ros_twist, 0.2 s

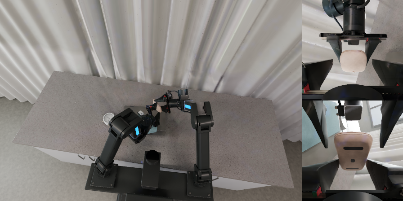R 437 8 155, 1 96 -27, 30 25 92, 54. L 392 -3 176, 91 -37 -19, -30 -26 -92, 83. Camera -129 14 1128, 52 3 -86, 9 -100 2

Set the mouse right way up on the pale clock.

right_twist: {linear: {x: 0.000, y: 0.000, z: 0.000}, angular: {x: 0.00, y: 0.00, z: 0.00}}
right_gripper: {position: 0.013}
left_twist: {linear: {x: 0.024, y: -0.013, z: -0.007}, angular: {x: 0.00, y: 0.00, z: 0.00}}
left_gripper: {position: 0.084}
